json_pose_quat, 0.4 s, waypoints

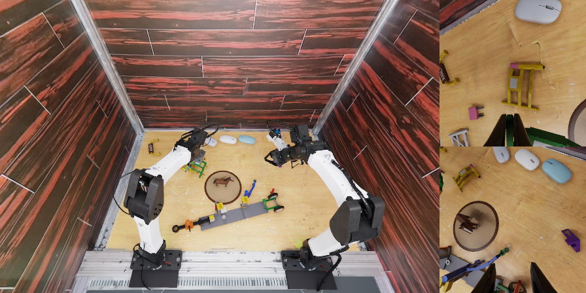R 374 -178 218, 40 47 -79, 56 -81 -20, 41. L 445 187 144, 54 15 -83, -25 -91 -33, 7. Camera -114 51 911, 62 0 -78, 0 -100 0
{"right": {"position": [0.374, -0.178, 0.218], "rotation": [0.184, -0.912, -0.251, -0.269], "gripper": 0.041}, "left": {"position": [0.445, 0.187, 0.144], "rotation": [0.126, -0.941, 0.167, -0.266], "gripper": 0.007}}

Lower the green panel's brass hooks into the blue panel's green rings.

{"right": {"position": [0.378, -0.171, 0.223], "rotation": [0.195, -0.900, -0.265, -0.285], "gripper": 0.040}, "left": {"position": [0.491, 0.075, 0.241], "rotation": [0.072, -0.846, 0.192, -0.492], "gripper": 0.000}}
